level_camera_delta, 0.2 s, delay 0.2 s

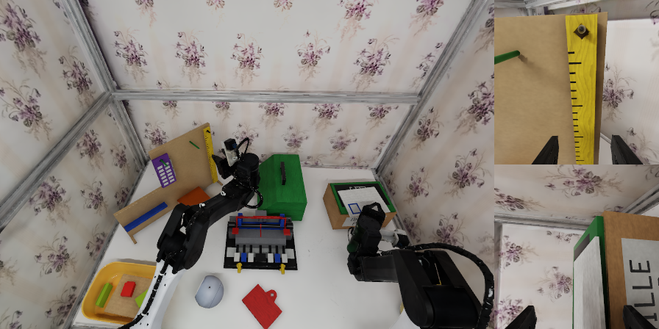R 437 715 454, 61 15 78, 1 98 -21, 67. L -109 618 652, -68 0 73, 73 1 68, 44. Camera 851, 0 72 70, 100 1 0

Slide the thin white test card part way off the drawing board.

R500501500500500500433 L500500500500500500501
